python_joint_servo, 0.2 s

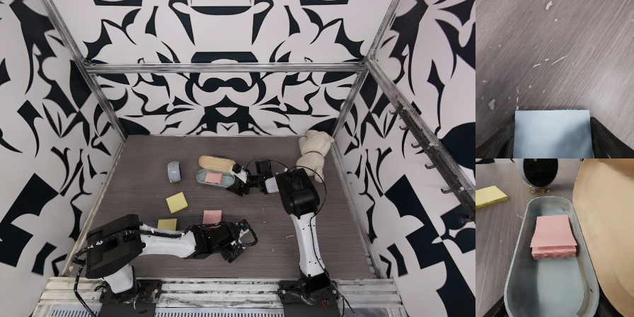R joints 16 135 74 20 -53 -34, 449 -27 12, 21 90 -39, 97 -23 0, 74. L joints -68 101 46 -1 -7 -10, 169 -52 14, 33 -46 -83, -82 -57 -1, 75. Camera -118 -66 901, 62 1 -78, 1 -100 0
right.servo_j([0.274, 2.350, 1.288, 0.349, -0.923, -0.598])
right.gripper.move(0.074)
left.servo_j([-1.194, 1.765, 0.806, -0.024, -0.128, -0.178])
left.gripper.move(0.075)

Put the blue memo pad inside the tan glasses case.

right.gripper.move(0.033)
left.servo_j([-1.194, 1.763, 0.806, -0.027, -0.128, -0.178])
left.gripper.move(0.035)
